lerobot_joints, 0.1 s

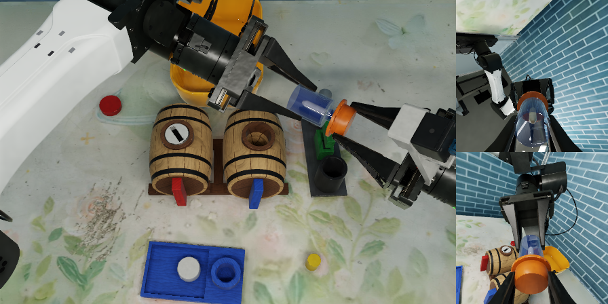R joints 12 51 32 15 -45 -24, 269 -127 297, 55 83 -5, 78 -50 37, 34. L joints -32 117 116 -58 68 -92, 302 -71 297, -34 -88 -32, 75 -46 48, 33. Camera 11 4 730, 46 0 -89, 0 -100 0
{"right_j1.pos": 12.4, "right_j2.pos": 50.7, "right_j3.pos": 32.2, "right_j4.pos": 15.4, "right_j5.pos": -44.6, "right_j6.pos": -24.4, "right_grip.pos": 37, "left_j1.pos": -32.1, "left_j2.pos": 117.5, "left_j3.pos": 115.8, "left_j4.pos": -58.0, "left_j5.pos": 67.9, "left_j6.pos": -91.9, "left_grip.pos": 36}

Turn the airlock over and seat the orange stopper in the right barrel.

{"right_j1.pos": 12.5, "right_j2.pos": 50.7, "right_j3.pos": 32.3, "right_j4.pos": 15.5, "right_j5.pos": -44.6, "right_j6.pos": -24.3, "right_grip.pos": 0, "left_j1.pos": -32.0, "left_j2.pos": 118.0, "left_j3.pos": 116.2, "left_j4.pos": -58.6, "left_j5.pos": 67.6, "left_j6.pos": -91.7, "left_grip.pos": 0}
